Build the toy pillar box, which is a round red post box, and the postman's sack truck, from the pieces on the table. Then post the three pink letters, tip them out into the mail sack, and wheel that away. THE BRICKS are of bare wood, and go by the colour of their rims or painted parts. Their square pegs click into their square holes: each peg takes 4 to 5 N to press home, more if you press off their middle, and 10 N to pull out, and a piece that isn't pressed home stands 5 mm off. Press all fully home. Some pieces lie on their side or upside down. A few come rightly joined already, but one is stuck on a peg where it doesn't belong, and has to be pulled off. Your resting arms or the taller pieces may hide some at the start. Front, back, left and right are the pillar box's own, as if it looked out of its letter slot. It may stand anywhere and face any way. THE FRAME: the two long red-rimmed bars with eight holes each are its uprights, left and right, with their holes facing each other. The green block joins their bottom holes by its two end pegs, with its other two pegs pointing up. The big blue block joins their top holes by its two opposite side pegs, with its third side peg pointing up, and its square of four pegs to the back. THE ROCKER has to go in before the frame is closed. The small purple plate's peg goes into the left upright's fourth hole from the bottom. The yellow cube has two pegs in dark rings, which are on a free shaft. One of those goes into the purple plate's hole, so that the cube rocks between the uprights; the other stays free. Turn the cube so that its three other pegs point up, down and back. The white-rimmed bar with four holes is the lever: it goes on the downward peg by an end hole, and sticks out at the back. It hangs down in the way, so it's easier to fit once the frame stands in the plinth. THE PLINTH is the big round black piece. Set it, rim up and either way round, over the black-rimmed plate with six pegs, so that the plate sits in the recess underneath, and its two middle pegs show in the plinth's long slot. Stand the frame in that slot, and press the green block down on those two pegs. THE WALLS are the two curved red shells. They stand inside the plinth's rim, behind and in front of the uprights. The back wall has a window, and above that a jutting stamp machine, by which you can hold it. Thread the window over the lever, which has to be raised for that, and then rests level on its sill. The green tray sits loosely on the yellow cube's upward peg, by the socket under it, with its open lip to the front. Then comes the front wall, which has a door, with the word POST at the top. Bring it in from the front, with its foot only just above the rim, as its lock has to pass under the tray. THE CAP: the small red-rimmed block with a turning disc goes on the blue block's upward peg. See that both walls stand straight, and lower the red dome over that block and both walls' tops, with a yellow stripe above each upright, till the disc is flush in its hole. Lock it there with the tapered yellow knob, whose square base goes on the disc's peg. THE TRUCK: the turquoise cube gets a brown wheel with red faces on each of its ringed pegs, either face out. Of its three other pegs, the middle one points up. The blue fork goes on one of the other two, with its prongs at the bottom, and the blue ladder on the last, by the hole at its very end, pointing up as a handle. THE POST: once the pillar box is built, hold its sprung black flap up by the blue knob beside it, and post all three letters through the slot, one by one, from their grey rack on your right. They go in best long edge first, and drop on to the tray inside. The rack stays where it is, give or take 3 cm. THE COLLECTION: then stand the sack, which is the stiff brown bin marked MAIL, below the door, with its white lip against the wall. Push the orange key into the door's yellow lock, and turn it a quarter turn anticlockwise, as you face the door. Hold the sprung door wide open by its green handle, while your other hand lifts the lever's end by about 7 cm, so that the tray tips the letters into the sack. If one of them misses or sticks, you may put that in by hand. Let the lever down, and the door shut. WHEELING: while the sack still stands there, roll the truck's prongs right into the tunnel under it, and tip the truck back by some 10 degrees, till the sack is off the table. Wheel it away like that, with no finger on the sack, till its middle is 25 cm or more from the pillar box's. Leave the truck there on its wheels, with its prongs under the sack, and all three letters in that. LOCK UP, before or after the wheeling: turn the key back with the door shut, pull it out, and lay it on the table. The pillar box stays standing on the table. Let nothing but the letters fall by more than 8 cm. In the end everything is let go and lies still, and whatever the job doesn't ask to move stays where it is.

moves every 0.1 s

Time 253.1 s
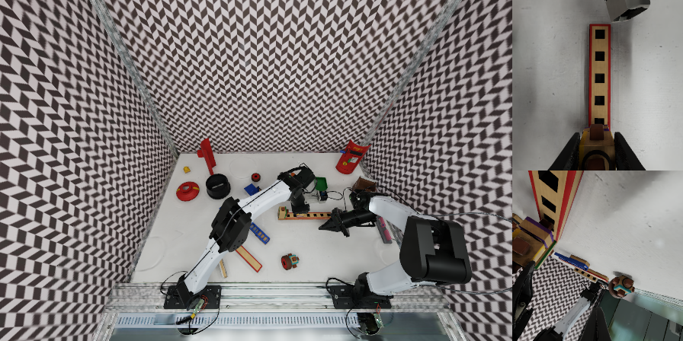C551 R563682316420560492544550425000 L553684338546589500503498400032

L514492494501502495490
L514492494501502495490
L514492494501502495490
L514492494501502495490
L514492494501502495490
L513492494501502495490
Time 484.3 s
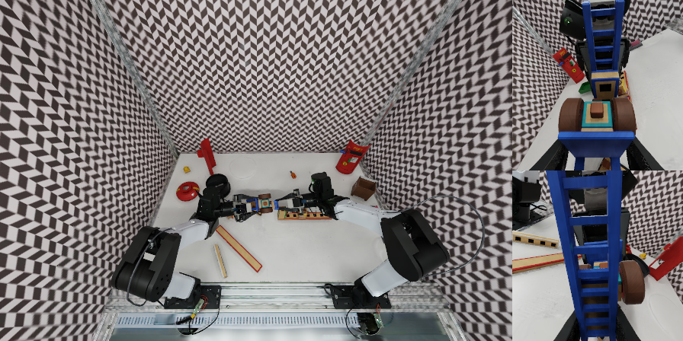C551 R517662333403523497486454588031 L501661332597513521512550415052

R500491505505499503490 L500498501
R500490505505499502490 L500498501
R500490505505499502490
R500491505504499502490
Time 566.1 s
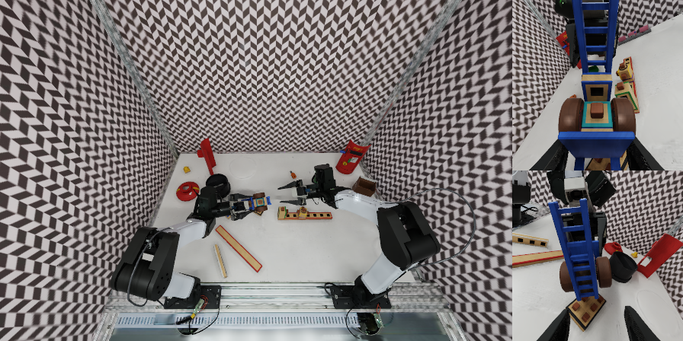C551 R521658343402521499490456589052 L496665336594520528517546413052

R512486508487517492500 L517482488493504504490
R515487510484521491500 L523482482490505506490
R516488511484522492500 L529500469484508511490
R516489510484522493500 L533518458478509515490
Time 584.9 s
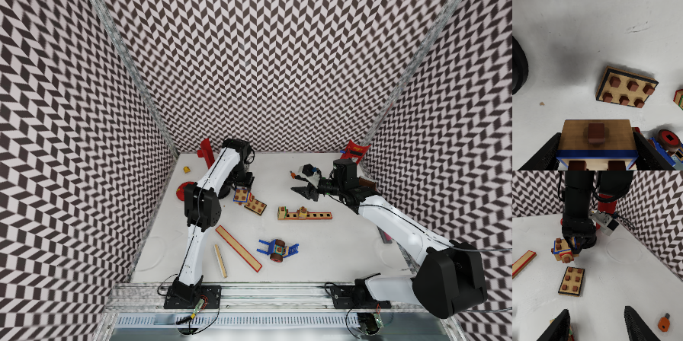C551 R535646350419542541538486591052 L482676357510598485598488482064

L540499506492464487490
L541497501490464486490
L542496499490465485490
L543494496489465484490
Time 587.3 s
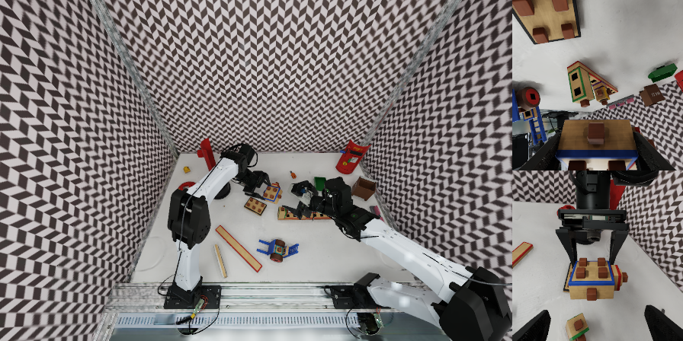C551 R528649337426543552542469585089 L510665348566574489544474586064

R495513503 L512487495502500493490
R496512502 L511488496502501493490
R497511501 L511488496502501494490
R497511501 L511489497503501494490
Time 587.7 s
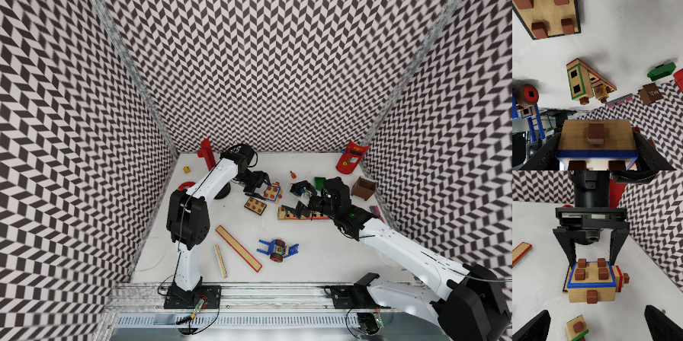C551 R527650338426543552542469585089 L510665348567573489542474587064

R497511501 L511489497503502494490
R497511501 L511489497503502494490
R498511500 L510489497503502495490
R498511500 L510490497503502495490
R498511500 L510490497503502495490
R498511500 L510490497503502495490
R498511500 L510489497503502495490
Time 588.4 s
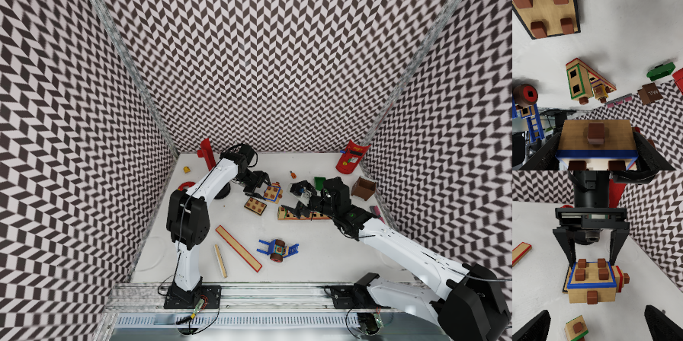C551 R527650338426542553543469585089 L511665348567573489542474587064

R498511500 L510489497503502495490
R498510500 L509491497502502495490
R499508500 L508492498502501496490
R500503500 L507493498502501496490
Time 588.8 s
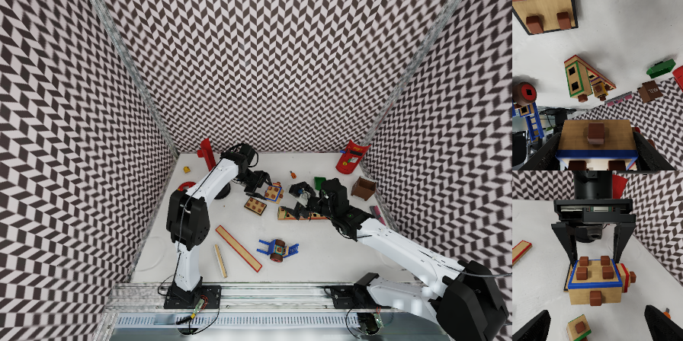C551 R526652338427544552543470585089 L511664348568572489542473587064

L507493498502501496490
L506493498502501496490
L506493498502501496490
L506493498502501496490
L506493498502501496490
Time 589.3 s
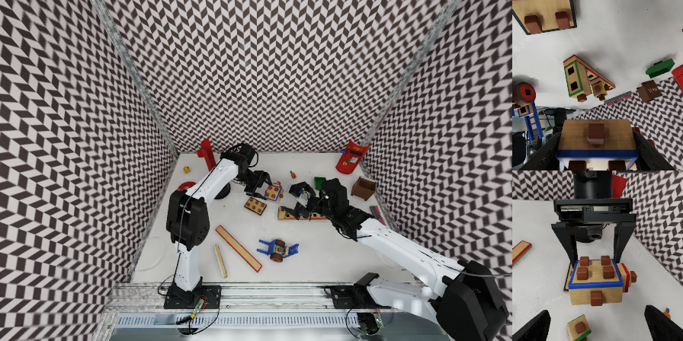C551 R527652338427544552543470585089 L512664348568572490542473587064

L506493498502502497490
L506493498502502497490
L506493498502502497490
L506493498502501497490
L506493498502501497490
L506493498502501497490
R499502503 L506493498502502497490
R499504505499500501500 L506493498502502497490
R495509508498499502500 L505494498502501497490
R493512509498498502500 L505494499502501497490
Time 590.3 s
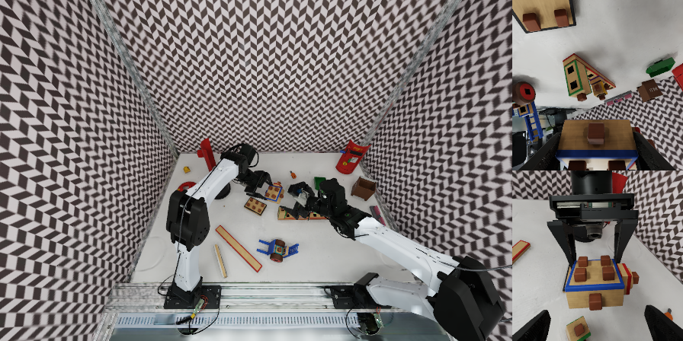C551 R526655339427544552543471585089 L512663348569572490542472586064

R494508507498498502500 L504494499502501497490
R493504505499498502500 L504495499501501497490
R491500504500498503500 L504496499501501497490
R490500504501498502500 L504496499501501497490
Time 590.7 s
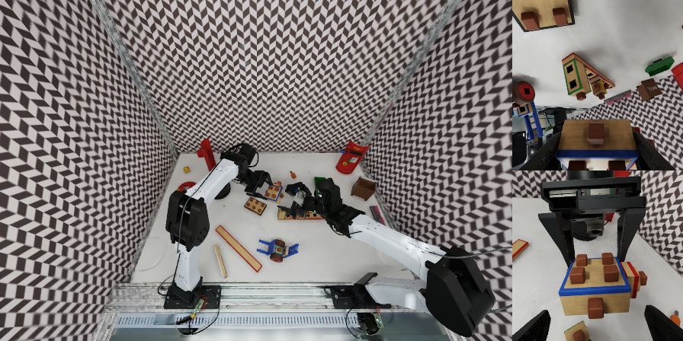C551 R524657341426544551543473586089 L512663348569572490542472586064

R490500504 L504496499
R490498504 L504496499
R492496504 L504496499
R493495505 L503497499
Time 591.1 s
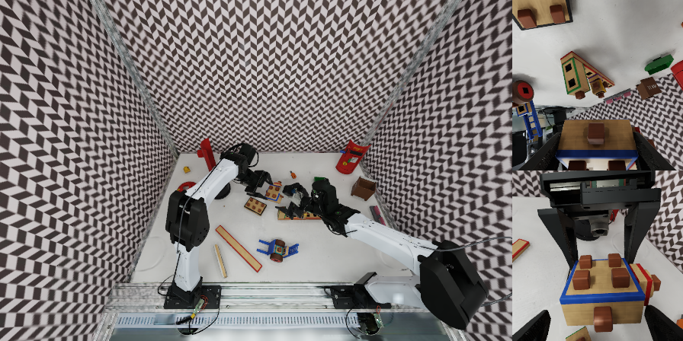C551 R522660341425545549542473587089 L513663348570571490542471586064

R493494506 L502497499
R493494507 L502499499
R493493507
R494491506
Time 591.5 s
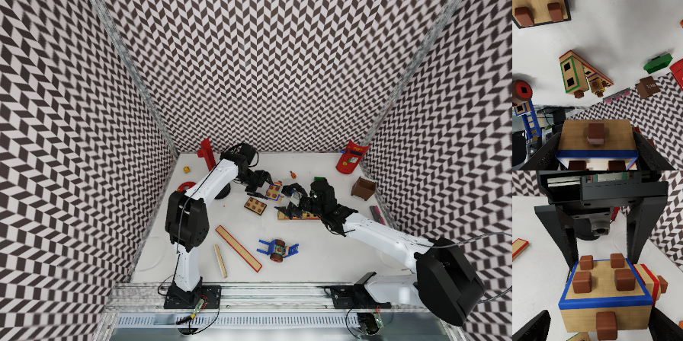C551 R521661342426545549542474587089 L513662348570571490541471586064

R494490505
R494490505 L501499498
R494490504 L501499498
R495490504 L501499498
R495490504 L501498498
R494490504 L501498498
R495490504 L501498498
R494490504 L501498498
R495490504 L501498498
R495490504 L501498498
R495490504 L501499498
R494490504 L501499498
R495490504 L501498498
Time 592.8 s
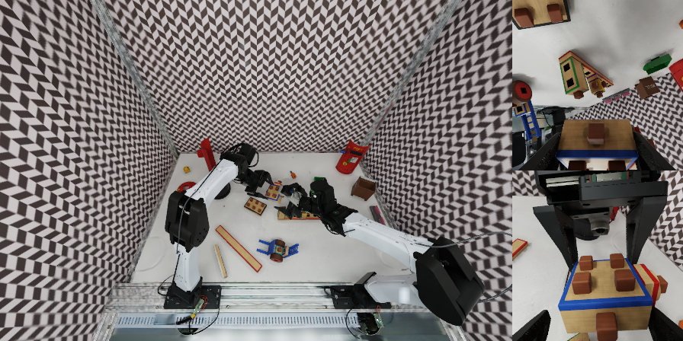C551 R521661342426545550542474587089 L513662348570571491541470586064

R495490504 L501499498
R495491504 L501499498
R495491504 L501499498
R495491504 L501500498
R495491504 L501500498
R495491503 L501500498
R496491503 L502499497
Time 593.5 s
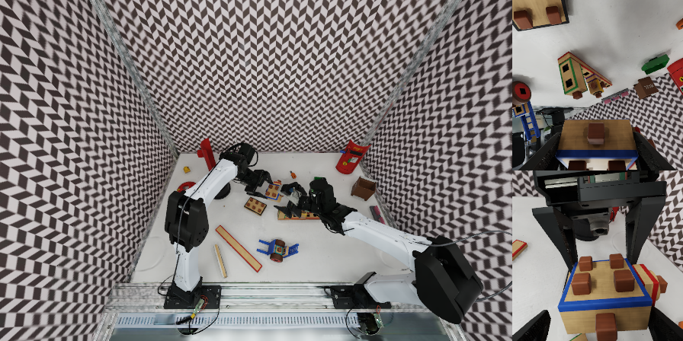C551 R521660343426545550542474587089 L512662349570570491541470586064

R497492502 L502500496
R497493501 L503500496
R497493501 L503501495
R499494502502499500500 L502501496
R501495502502500499500 L502501496
R501493503 L503500496
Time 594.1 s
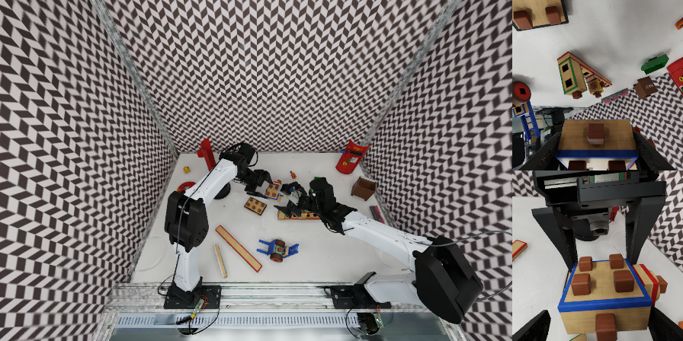C551 R521660343426545550542474587089 L512662349571570492541469586064

R502490505504499499500 L503500496
R501489505504499499500 L502501496
R501487505505499499500 L503500496
R501489504505499499500 L503501496
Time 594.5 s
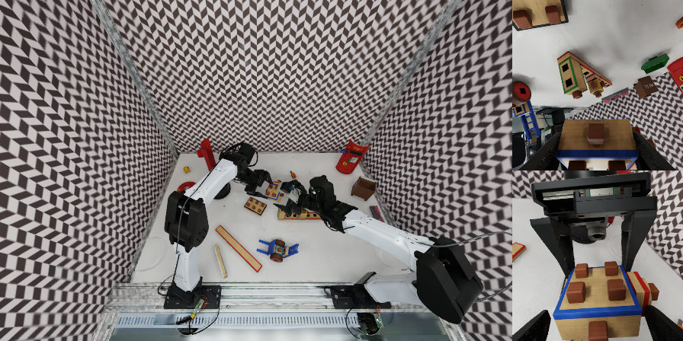C551 R520657344426544550542472586089 L513662348571570491541469586064

R503494502503499499500 L502501496
R503497501 L501501497
R503498501 L501501497
R503498501 L501501497
R503498501 L501501497
R503498501 L501501498
R503498501 L501501498
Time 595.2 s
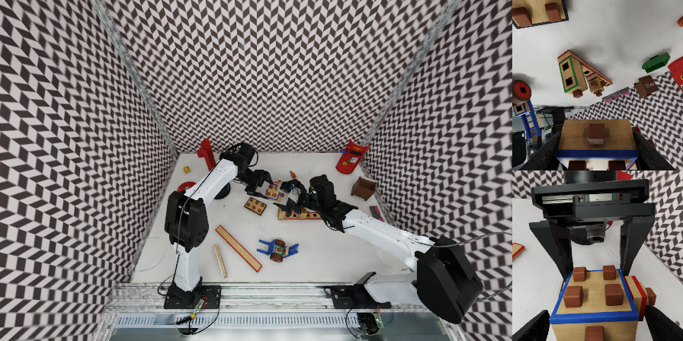C551 R520657344426544550541471586089 L513662348571570491541469586064

R503498500 L501501498
R502497500 L501501498
R501497500 L501501498
R501497500 L501501498
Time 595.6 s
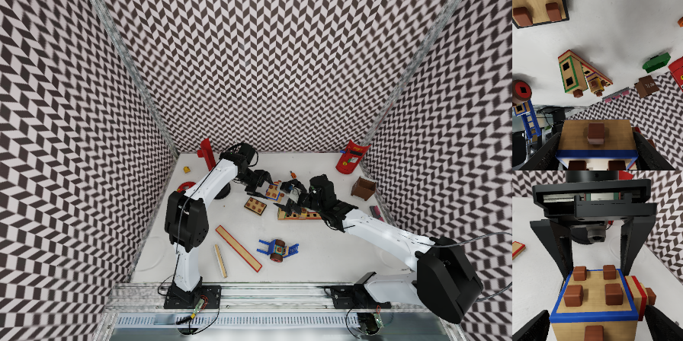C551 R520657344426544550540470587089 L513662348571570491541470586064

R501497500 L501501498
R501497500 L501501498
R501497500 L501501498
R501497500 L501501498
R501498500 L501501498
R501498500
R501498500
R501498500
R501498500
R500498500
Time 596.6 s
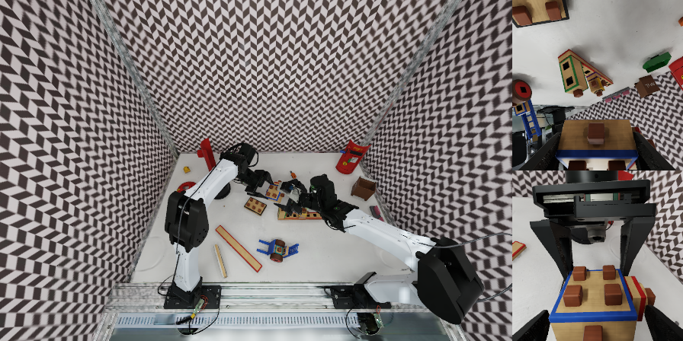C551 R520657344426545550540471587089 L513662348571570491541470586064

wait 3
R499498498
R499498496
R500498495
R500500495500501499500
